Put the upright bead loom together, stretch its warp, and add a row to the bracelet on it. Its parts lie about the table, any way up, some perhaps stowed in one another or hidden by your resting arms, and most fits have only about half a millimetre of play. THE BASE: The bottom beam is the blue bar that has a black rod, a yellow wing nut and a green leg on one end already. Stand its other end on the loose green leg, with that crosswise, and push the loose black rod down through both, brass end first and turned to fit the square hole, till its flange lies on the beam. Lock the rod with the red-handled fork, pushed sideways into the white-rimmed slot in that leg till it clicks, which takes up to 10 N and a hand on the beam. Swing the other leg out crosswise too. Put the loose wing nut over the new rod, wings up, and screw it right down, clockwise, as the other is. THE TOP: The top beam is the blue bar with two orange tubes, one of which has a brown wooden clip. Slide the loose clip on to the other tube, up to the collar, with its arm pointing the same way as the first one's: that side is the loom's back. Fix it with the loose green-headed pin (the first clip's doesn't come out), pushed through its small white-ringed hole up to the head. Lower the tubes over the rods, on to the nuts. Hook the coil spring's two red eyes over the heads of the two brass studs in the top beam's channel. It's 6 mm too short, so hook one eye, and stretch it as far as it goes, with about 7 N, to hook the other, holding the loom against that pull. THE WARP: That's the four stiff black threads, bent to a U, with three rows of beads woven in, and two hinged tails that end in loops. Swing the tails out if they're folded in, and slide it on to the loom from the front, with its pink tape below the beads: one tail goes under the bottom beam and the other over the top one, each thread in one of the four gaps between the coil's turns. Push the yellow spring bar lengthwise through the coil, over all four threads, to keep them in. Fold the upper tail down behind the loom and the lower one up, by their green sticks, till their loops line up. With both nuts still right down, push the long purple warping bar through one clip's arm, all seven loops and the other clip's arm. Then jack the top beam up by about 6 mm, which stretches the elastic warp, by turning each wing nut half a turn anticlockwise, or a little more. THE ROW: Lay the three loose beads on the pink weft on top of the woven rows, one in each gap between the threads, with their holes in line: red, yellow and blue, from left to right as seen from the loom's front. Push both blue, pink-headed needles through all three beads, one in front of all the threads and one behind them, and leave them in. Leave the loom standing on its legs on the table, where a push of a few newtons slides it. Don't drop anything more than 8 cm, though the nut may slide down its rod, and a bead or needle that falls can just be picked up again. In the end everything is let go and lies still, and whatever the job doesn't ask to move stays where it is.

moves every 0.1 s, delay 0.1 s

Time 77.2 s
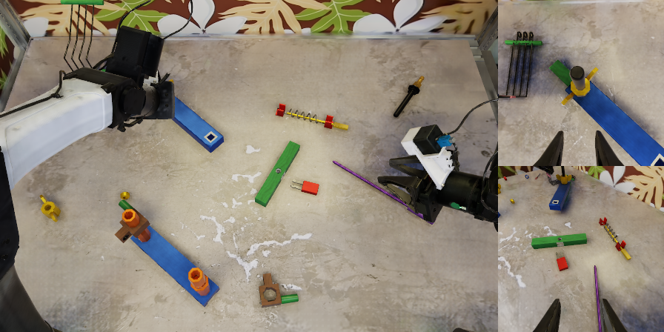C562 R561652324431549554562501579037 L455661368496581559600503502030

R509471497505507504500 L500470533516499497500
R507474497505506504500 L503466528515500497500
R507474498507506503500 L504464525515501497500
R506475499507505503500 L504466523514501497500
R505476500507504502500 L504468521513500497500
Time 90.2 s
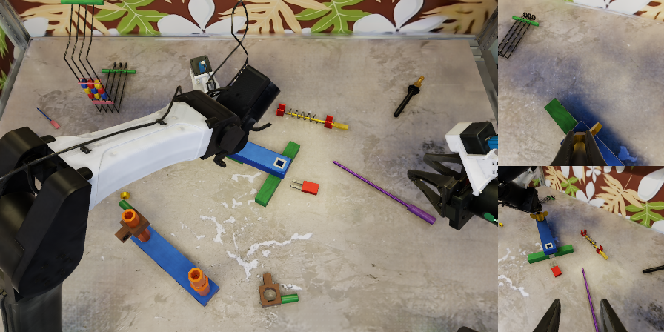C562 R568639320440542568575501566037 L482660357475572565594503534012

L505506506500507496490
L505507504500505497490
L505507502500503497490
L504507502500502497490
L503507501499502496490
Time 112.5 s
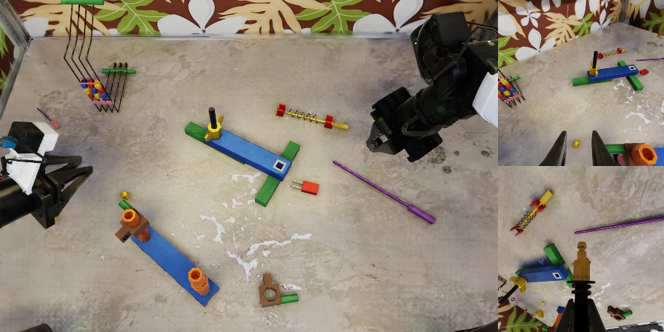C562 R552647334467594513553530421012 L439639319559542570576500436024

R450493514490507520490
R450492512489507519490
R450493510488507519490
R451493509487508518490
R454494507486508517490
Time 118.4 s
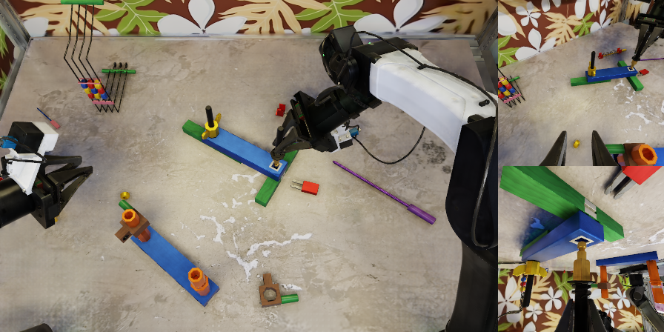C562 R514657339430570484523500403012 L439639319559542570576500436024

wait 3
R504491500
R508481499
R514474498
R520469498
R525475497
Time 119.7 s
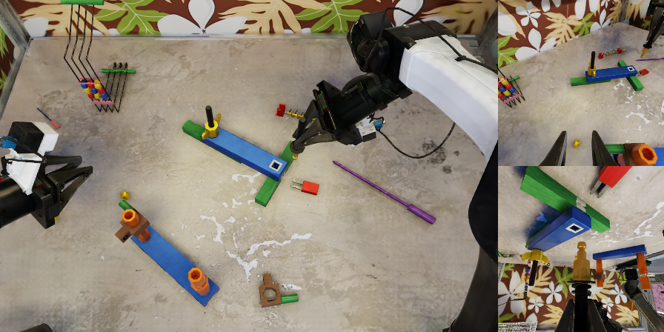C562 R523649337430570485522501402012 L439639319559542570576500436024

R512504495
R512503496
R512503496
R511502497
R508501498
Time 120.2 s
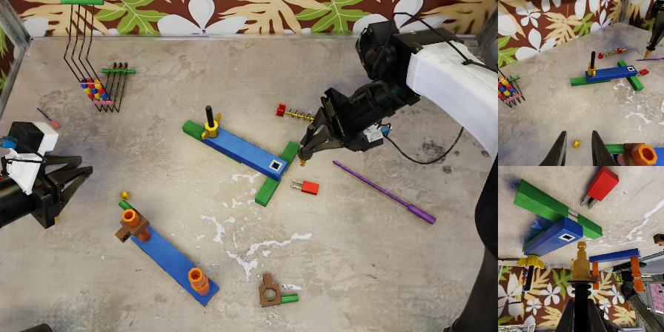C562 R526651335431570485522501403012 L439639319559542570576500436024

R506500498
R504499498
R504499498
R504499498
R504499498
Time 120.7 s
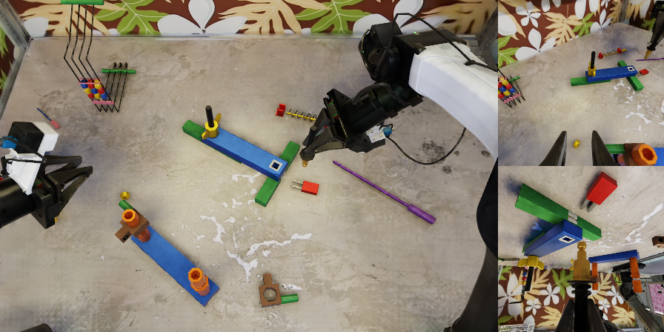C562 R527651335431570485523501403012 L439639319559542570576500436024

R504499498
R502499498
R500499498
hold
hold
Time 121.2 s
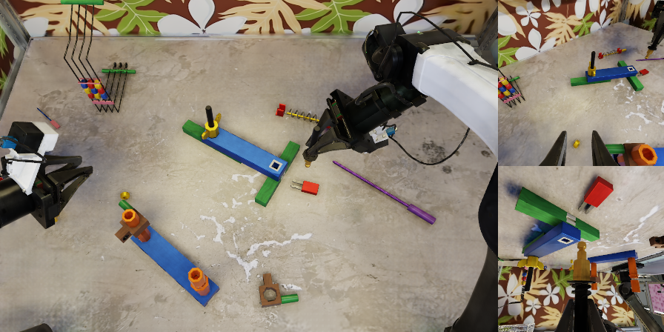C562 R529651335431570484523501403012 L439639319559542570576500436024

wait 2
L509501512499501501506
L519503523497503502506
L519502527497502503500
L518497533499500504500
L518492537502498505500
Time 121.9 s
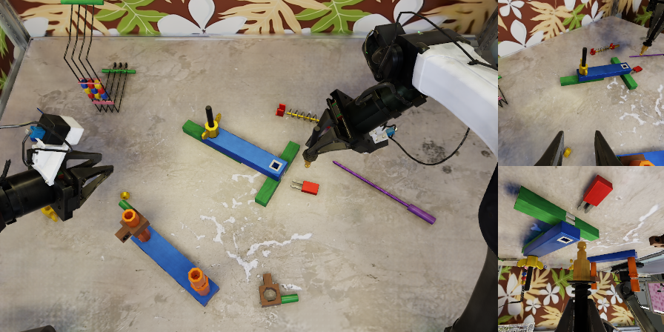C562 R528651335430570484523500403012 L446642323562546563572496431029

L519492536502498504500
L522494536502498503500
L523495536503497503500
L524494535503497503500
L526495535504497502500
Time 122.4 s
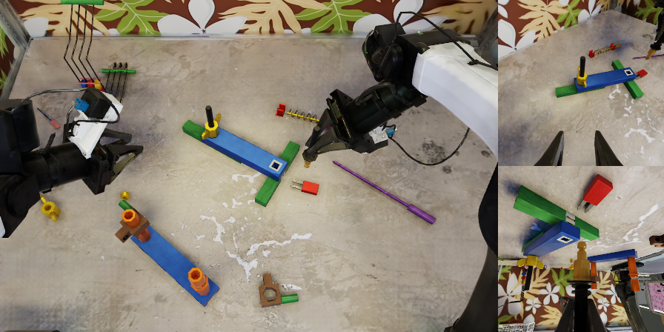C562 R528651335430570484523500403012 L457644333563551559570496428029

L528496536504496502500
L527496534504497501500
L527500534504496501500
L524501534505496500500
L523501532505496500500
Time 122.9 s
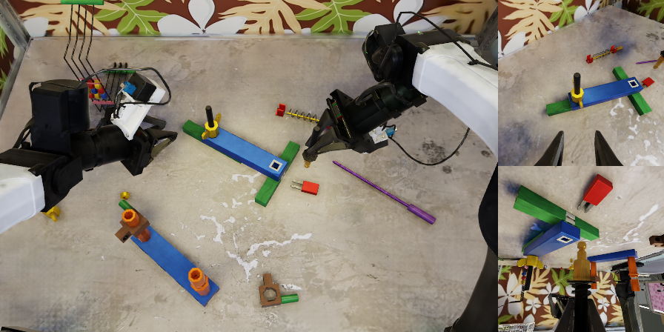C562 R528651335430570484523500403012 L469648342563553557569497427029

L515497526505496500500
L512495524506496499500
L510495522506497499500
L511499521505497499500
L510499519504498499500
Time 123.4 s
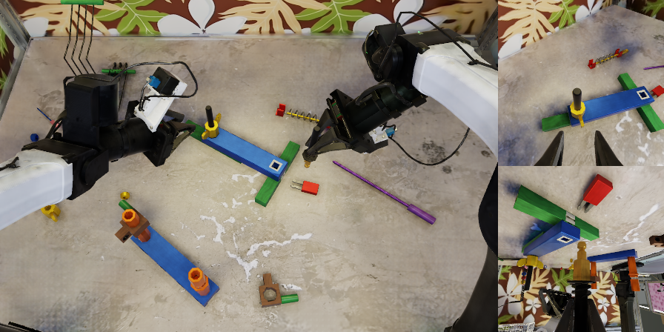C562 R528651335430570484523500403012 L475652348562553558570498428029

L509497517504498499500
L508495517505498499500
L508495516505498499500
L508496515504498500500
L507497515504498500500
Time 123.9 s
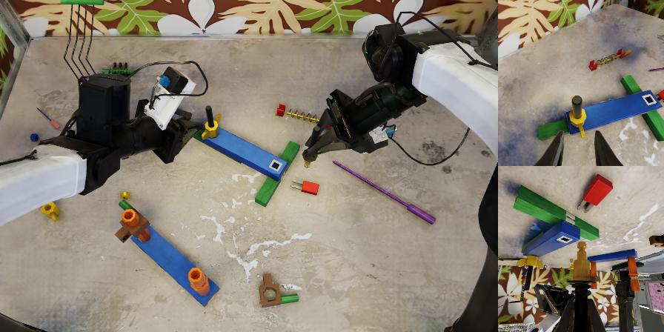C562 R528651335430570484523500403012 L478654351562553558570498428029

L506495513504498499500
L504494511504498499500
L503493510504498499500
L503493509504498500500
L502494509503498500500
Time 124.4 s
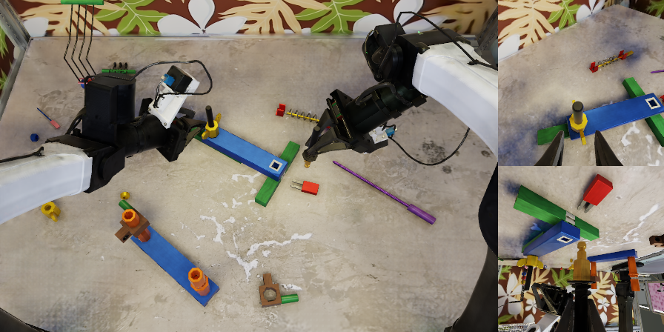C562 R528651335430570484523500403012 L479655352561552559570498429029

L502494508503499500500
L502495508
L501496505
L501498503
hold
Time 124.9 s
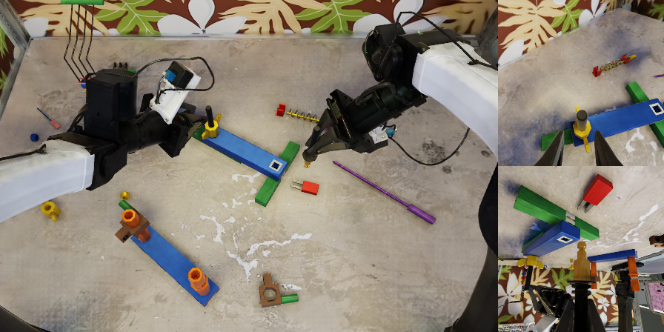C562 R528651335430570484523500403012 L479653355561551561571500429029

hold
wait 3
L501503501
L503505502
L504506503
L505506503
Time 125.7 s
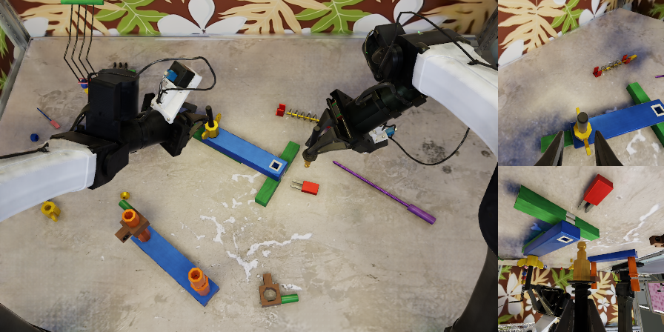C562 R528651335430570484523501403012 L480654355561551561571500429029

L504504504
L504503504
L504503505
L504504505
L504504504
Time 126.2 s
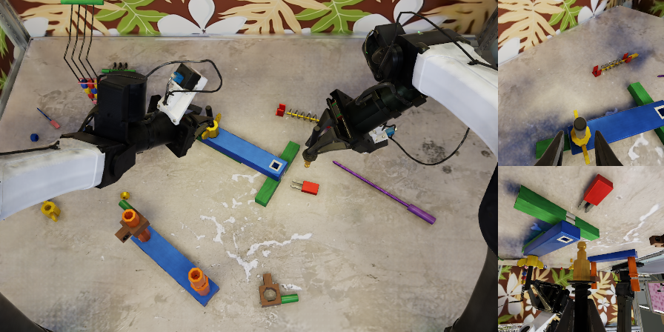C562 R528651335430570484523501403012 L482657356561551561571500429029

L504504504
L504504505
L504504505
L503505505
L503505504
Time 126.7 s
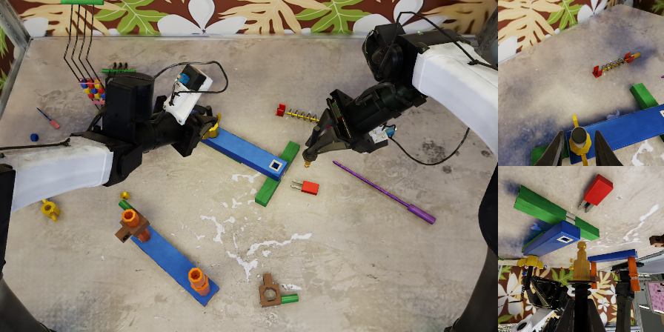C562 R528651335430570484523501403012 L484659358561551561571500429029

L503505504
L503505505
L504505505
L503504505
L502502503
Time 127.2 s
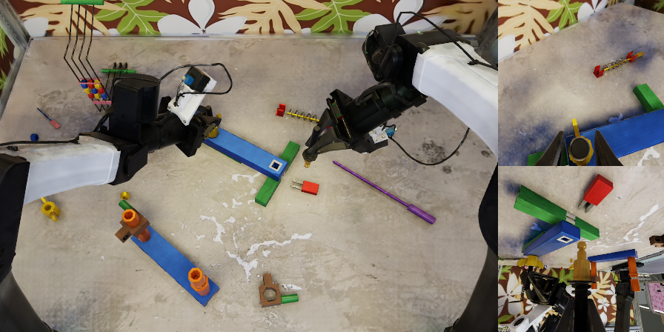C562 R528651335430570484523501403012 L485662359561551561571500429029

hold
hold
hold
hold
hold
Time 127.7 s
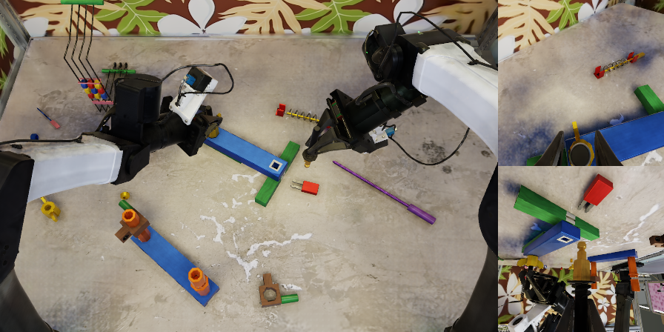C562 R528651335430570484523501403012 L485662360561551561571500429029

L500501500500500500471
L500501500500500500471
L500501500500499500488
L500501500500499500489
L500501500500499500489
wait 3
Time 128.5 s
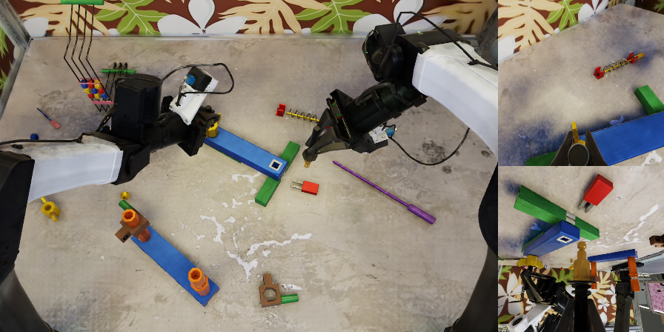C562 R528651335430570484523501403012 L486662360561551561571500429012

hold
hold
hold
hold
hold
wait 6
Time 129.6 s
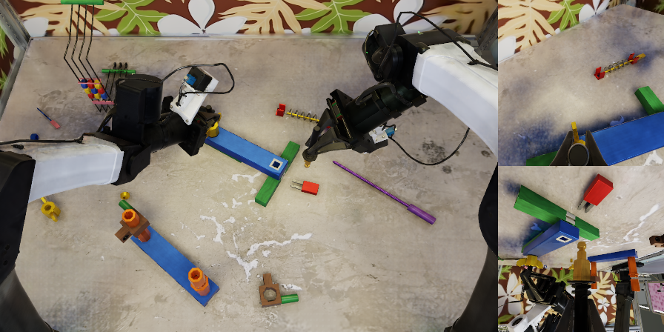C562 R528651335430570484523501403012 L486662360560550562571500430012

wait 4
L500492499
L502484498500499500490
L503487498
L504490497500498499490
L504491497
L504491497
L503491497
L502491497
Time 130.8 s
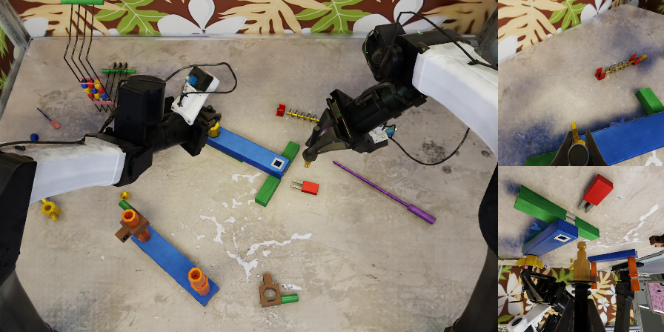C562 R528651335430570484523501403012 L486662360559551563573500431012

L502491497
L502491497
L502492497
L502492498
L502492499
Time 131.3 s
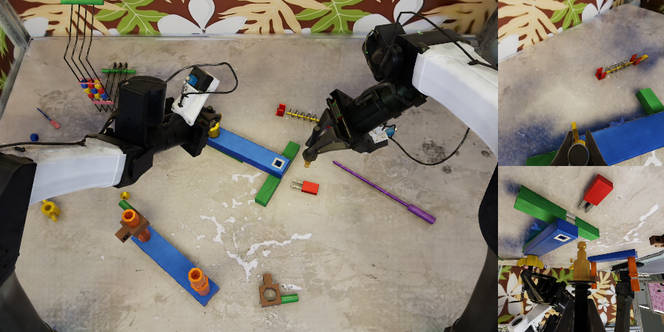C562 R528651335430570484523501403012 L486662360558551563574500432012

L502492499
L502492500
L502492501
L502492502
L502492502
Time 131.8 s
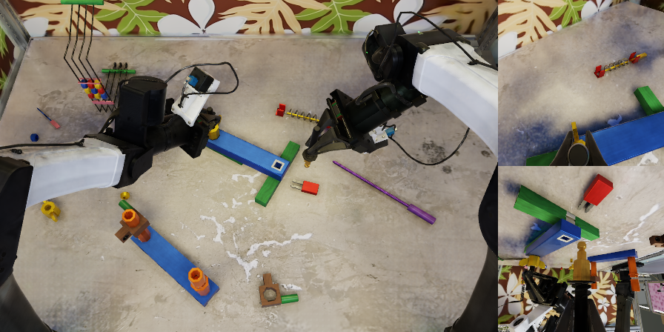C562 R528651335430570484523501403012 L486662359558552562573500432012

L502492502
L502493502
L502493503
L502493503
L501493503
L501493504
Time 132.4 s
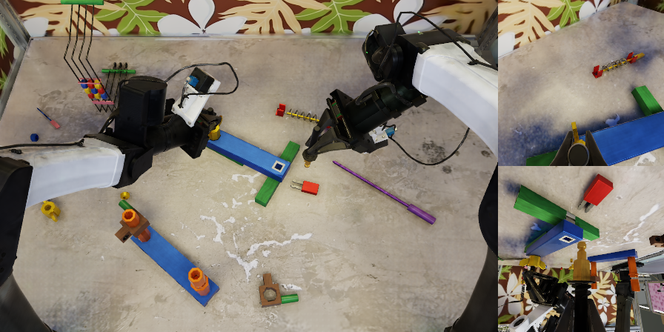C562 R528651335430570484523501403012 L487662358559552562573499431012

L500494504
L500494504
L500494504
L501495503
L501495503
L501496503
L500497502
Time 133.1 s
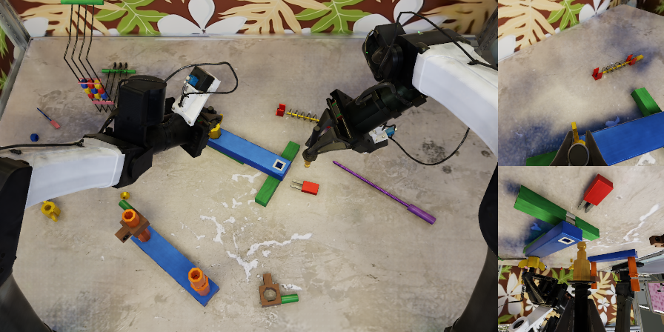C562 R528651335430570484523501403012 L487661359559551562572500431012

L500498501
L500498501
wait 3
L500503501
L500506501
L500509501
L500510501
L500512499
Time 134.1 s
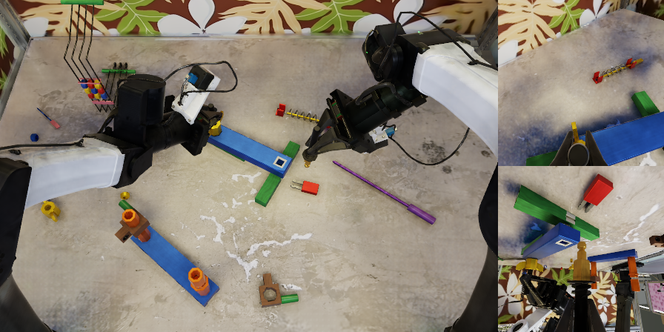C562 R528651335430570484523501403012 L487659360560549563572501431012

L499514498497500501490
L499515498497500502490
L499515498496500502490
L499515498496500502490
L499515498496500502490
L499514498497500502490
L499513498497500502490
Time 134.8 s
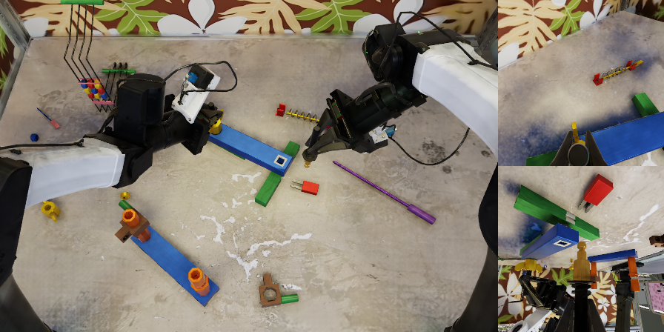C562 R528651335430570484523501403012 L487659360560548564572501431012

L499509498
L499505498
L499503499
L499503499
L499503499
L499502499
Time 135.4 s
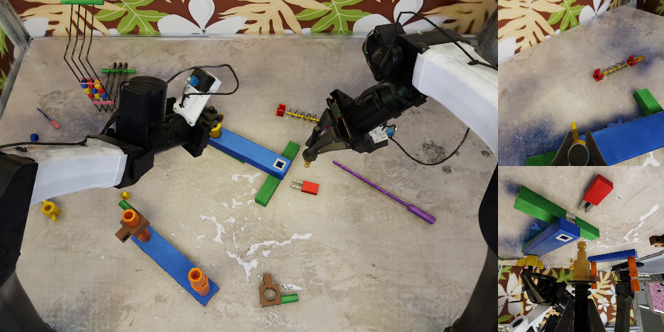C562 R528651335430570484523501403012 L487662360560550563572500431012

L499502499
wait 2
L499501499499499500514
L499501500499499500512
L499501499499499500511
L499504498
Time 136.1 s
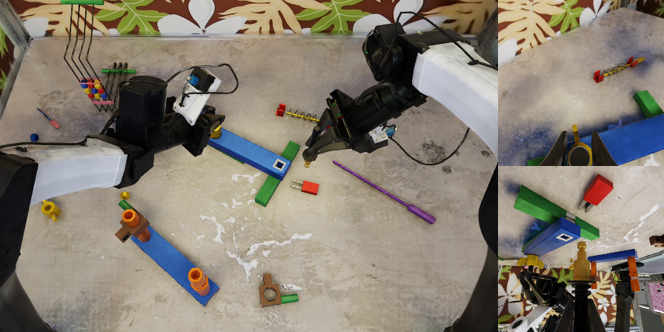C562 R528651335430570484523501403012 L487661360560549563572501431023

L499505497
L498505497
L498505497
L499505497
L499505498
L499503498
L499502499
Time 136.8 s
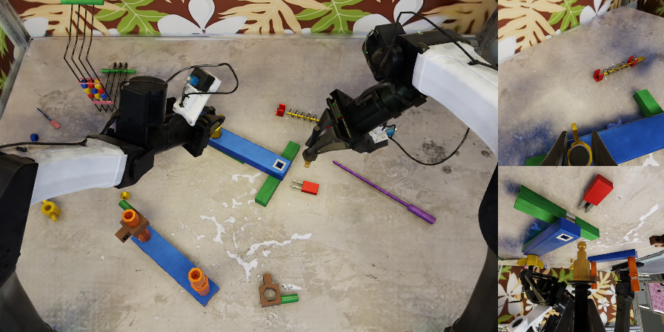C562 R528651335430570484523501403012 L487662360560550563573500431023

hold
hold
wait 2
R486504505 L497497498
R473508509500498500490 L493495496
R473508510 L493495495
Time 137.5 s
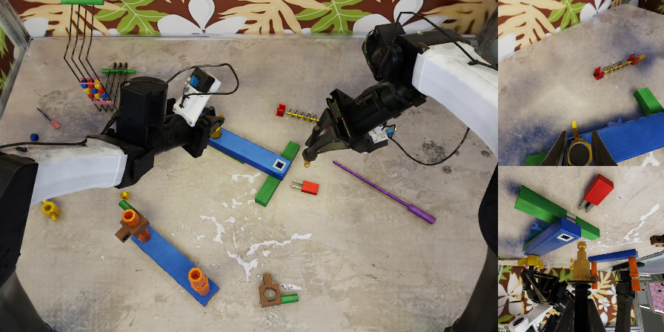C562 R527651335430570484523501403012 L487662359559551563573500432023

R469515512 L491494492
R469522513499499499490 L490496489
R477520512 L487498487
R485515510 L486497487
R494509508 L485496487
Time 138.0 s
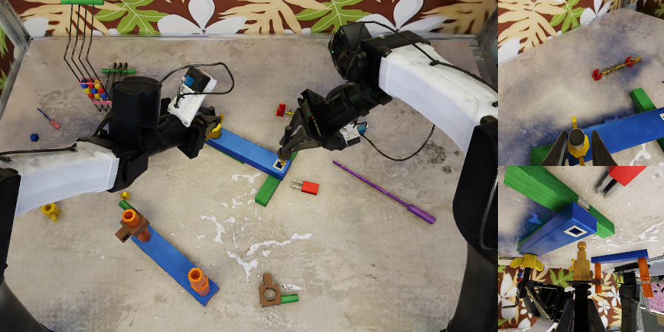C562 R517654337431570482526501403012 L485658357559550564573500432023

R497507508 L485495485
R497507507 L484494484
R498508506 L483493483
R498508504 L480491480
R499506502 L478490477
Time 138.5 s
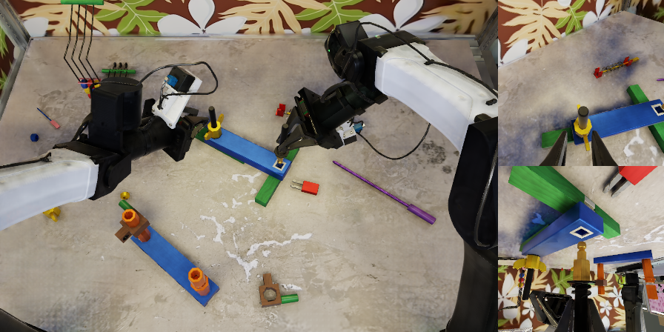C562 R516655339430570483525501403012 L480653353558549565574500433023

R499503501 L475488472498502501500
L474487468497502501500
L480494472497503501500
L478498471496503501500
L474503469495503501500
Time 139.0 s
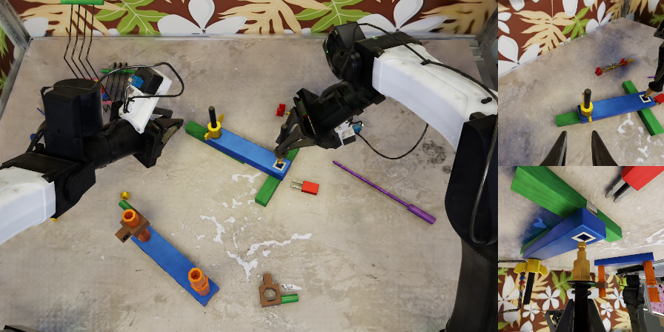C562 R516656339431570483525501403012 L470644345558548567575502434023

L472504469495503501500
L469502470497503500500
L469503471498504499500
L467506470497504499500
L469505468498504498500
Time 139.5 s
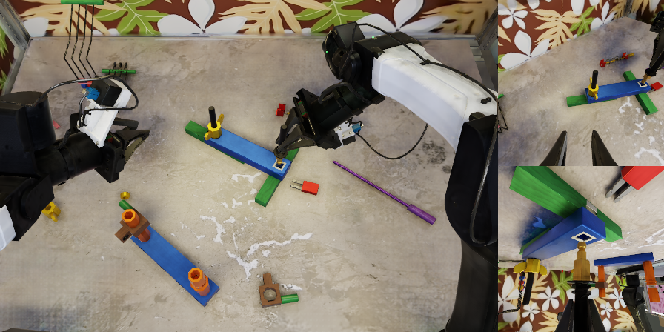C562 R516656339431570483525501403012 L456640337555548568577502436023

L474504467499505497500
L479505468499506497500
L487506473499506497500
L492506476499506496500
L496506477499506496500
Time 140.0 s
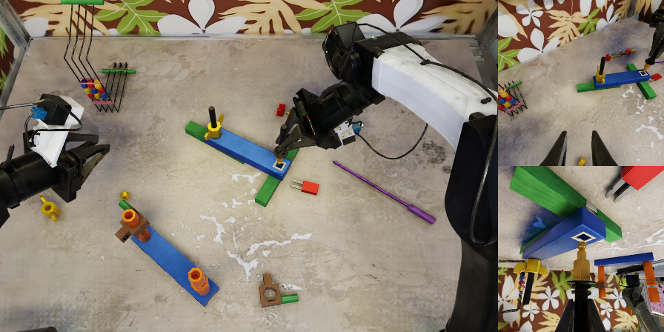C562 R516656339431570483525501403012 L444638328555545570578503438023

L496505479500505496500
L497505482500504496500
L498506484499504496500
L499506486499504496500
L499505487499504496500
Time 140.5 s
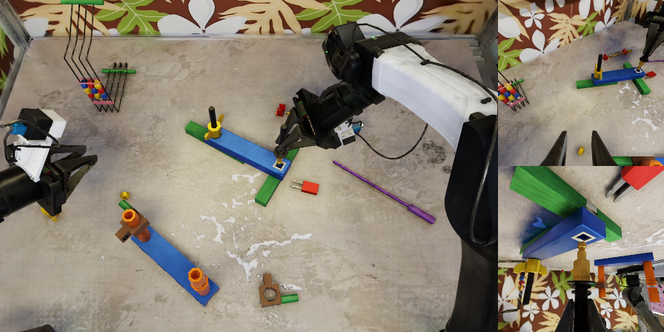C562 R516656339431570483525501403012 L440637323556543571578502437023

L499505487500503497500
L500505487500503497500
L502506489499503497500
L503507492498504497500
L503507494498503497500
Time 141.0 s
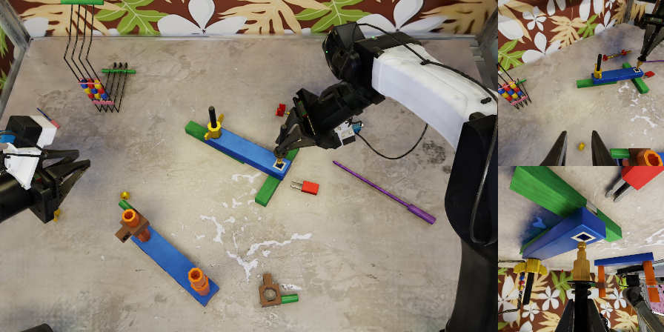C562 R516656339431570483525501403012 L439636321556541572578503437023

L503507494498503497500
L503507495498503497500
L503507495498503497500
L502507496498502497500
L502505497498502498500
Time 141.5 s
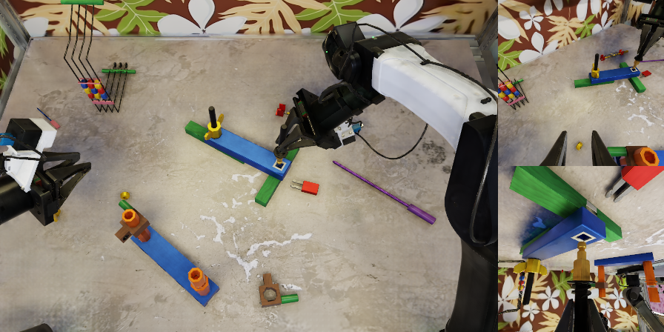C562 R516656339431570483525501403012 L439637320558541571577502436023

L501503498
hold
hold
hold
hold
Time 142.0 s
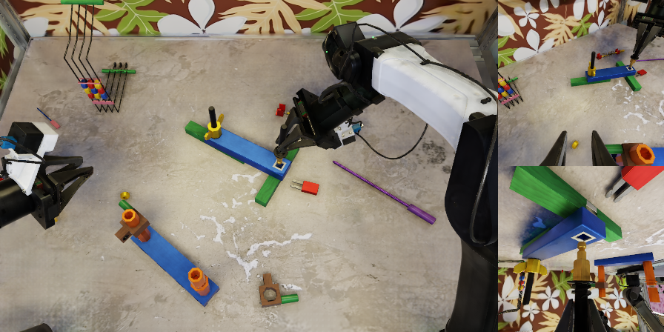C562 R516656339431570483525501403012 L440638319560541569576499435023

R500502499
R500503499
R500504499
R499505499
R499505499
R500505499
R500505498
R500505498
R500504498
R500502499
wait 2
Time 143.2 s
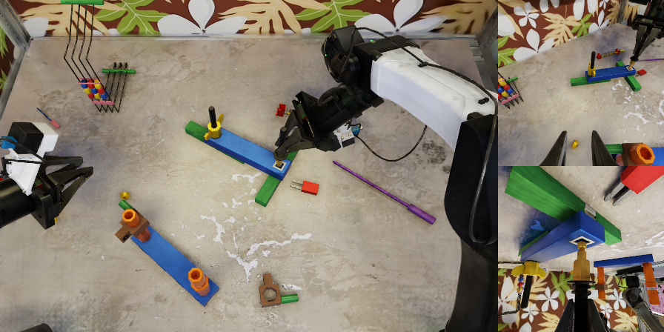C562 R516657339431570483525501403012 L440638319560541569576499435023

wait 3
R500497500
R500494500
R500494500
R500494500
R500494500
R500494500
R500494501
R499494502
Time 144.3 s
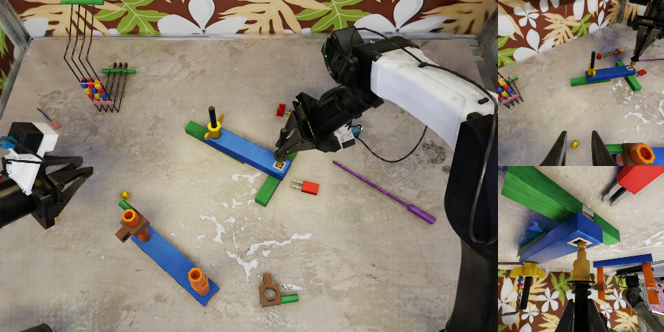C562 R516658339431570482525500403012 L440638319560541569576499435023

R499495502
R500497501
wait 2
R500501501
R499503501
R499503501
R499503501
R499503501
R499503501
R500503501
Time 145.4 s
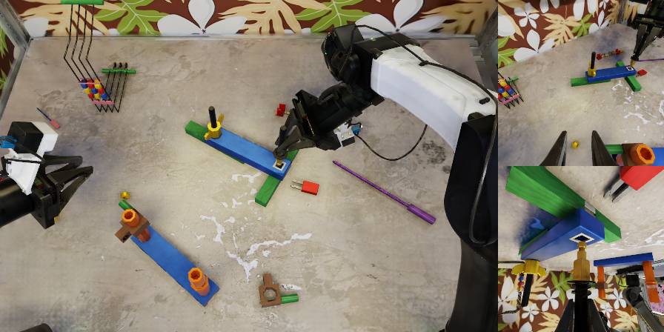C562 R516657339431570483525501403012 L440638319560541569576500435023

R500503500
R501503499
R501503499
R501503498
R501502499
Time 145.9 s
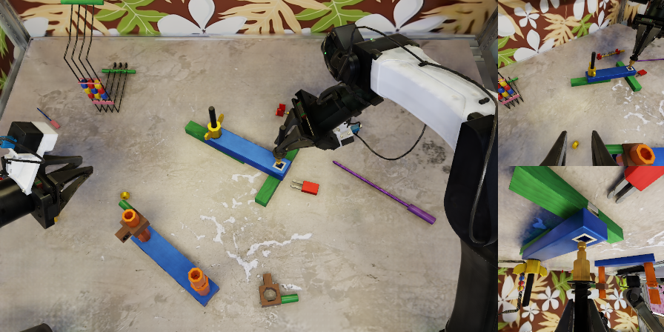C562 R515657339431570483525502403012 L440638319560541569576500435023

R501502499
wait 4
R500503500
R500506500
R500508500
R500509501
R500510501
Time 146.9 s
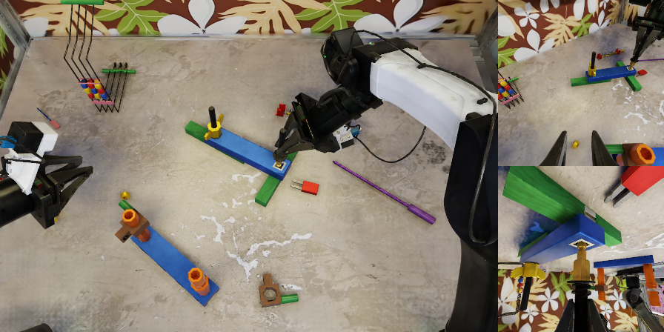C562 R516658339431570483525501403012 L439638319560541569576500435023

R500510501
R500511501
R500513501
R500513501
R500510501
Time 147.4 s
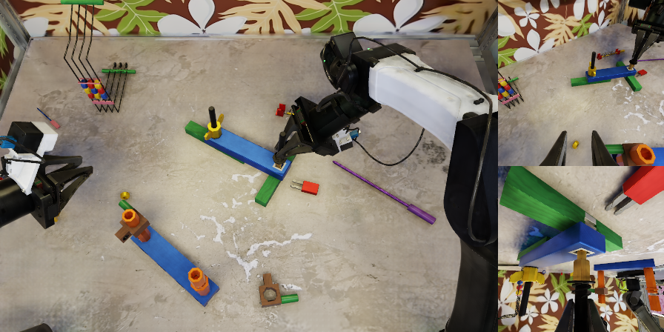C562 R516661339431570483525502403012 L439638319560541569576500435023

R500507501
R500505501
R500505501
R500505501
R500504500
R500502500
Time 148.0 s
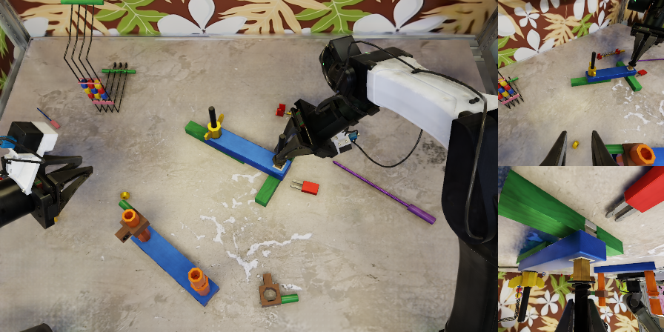C562 R516663339431570483525501403012 L439638319560541569576500435023

R500502500
R500502500
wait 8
R500500500
hold
hold
hold
R500503500
R500506501
R500506500
R500509499
R500512499
R500512499
